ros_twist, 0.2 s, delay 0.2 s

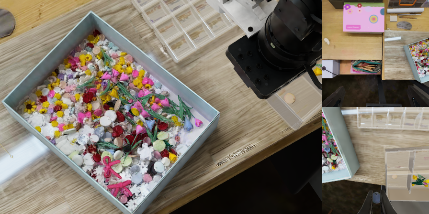R 248 -165 102, 8 10 -99, 10 -99 -9, 13. L 273 278 312, 46 2 -89, 2 -100 -1, 95. Camera 58 74 844, 27 -15 -95, -50 -87 0

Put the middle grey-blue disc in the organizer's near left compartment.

right_twist: {linear: {x: -0.011, y: -0.051, z: -0.101}, angular: {x: -0.10, y: 0.12, z: 0.02}}
right_gripper: {position: 0.011}
left_twist: {linear: {x: 0.000, y: 0.000, z: 0.000}, angular: {x: 0.00, y: 0.00, z: 0.00}}
left_gripper: {position: 0.095}
